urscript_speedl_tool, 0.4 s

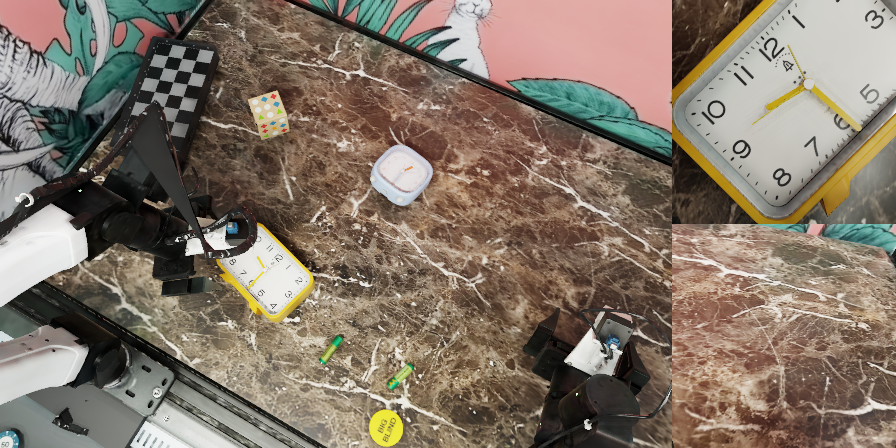R 366 670 71, 54 41 74, 84 -20 -50, 96. L -182 678 185, 42 91 -2, 1 -2 -100, 95. Camera 753, 0 94 33, 100 0 0

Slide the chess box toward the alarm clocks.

speedl(in_tool([0.000, 0.000, 0.000, 0.00, 0.00, 0.00]), a=5) # right
rq_move(0) # right
speedl(in_tool([-0.019, 0.003, 0.070, -0.02, -0.01, 0.04]), a=5) # left
rq_move(2) # left
